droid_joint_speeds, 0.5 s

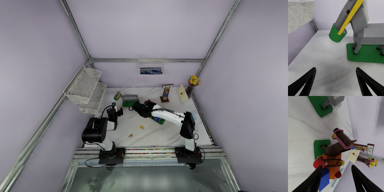R joints 60 114 104 -68 44 -7, 313 1 193, 67 -22 -71, 61 -38 70, 66. L joints 1 92 19 50 -8 1, 380 329 80, 91 14 -39, 12 -99 -7, 95. Camera -125 63 892, 63 -2 -77, -1 -100 1

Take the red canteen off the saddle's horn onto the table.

[0.02, 0.12, 0.05, -0.14, -0.12, 0.24, 0.29, 0.00, 0.00, 0.00, 0.00, 0.00, 0.00, 0.00]
